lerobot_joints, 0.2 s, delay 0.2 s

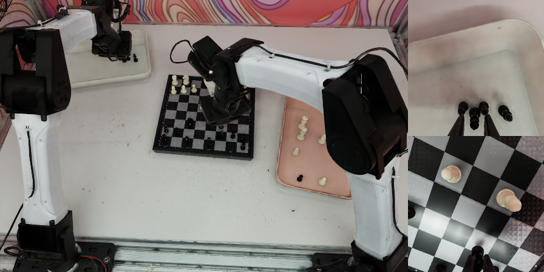R joints 44 120 95 -55 4 21, 327 -11 55, 16 7 -98, 37 -93 0, 9. L joints -2 134 107 -33 0 -1, 571 287 42, 50 -1 -86, -2 -100 0, 17. Camera -126 1 708, 53 4 -85, 5 -100 -1
{"right_j1.pos": 43.7, "right_j2.pos": 120.5, "right_j3.pos": 95.3, "right_j4.pos": -55.4, "right_j5.pos": 3.7, "right_j6.pos": 21.1, "right_grip.pos": 10, "left_j1.pos": -2.3, "left_j2.pos": 133.5, "left_j3.pos": 107.0, "left_j4.pos": -32.6, "left_j5.pos": -0.1, "left_j6.pos": -0.6, "left_grip.pos": 19}

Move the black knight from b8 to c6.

{"right_j1.pos": 44.0, "right_j2.pos": 121.1, "right_j3.pos": 94.5, "right_j4.pos": -53.8, "right_j5.pos": 4.6, "right_j6.pos": 20.9, "right_grip.pos": 0, "left_j1.pos": -2.3, "left_j2.pos": 133.5, "left_j3.pos": 107.0, "left_j4.pos": -32.6, "left_j5.pos": -0.1, "left_j6.pos": -0.6, "left_grip.pos": 18}
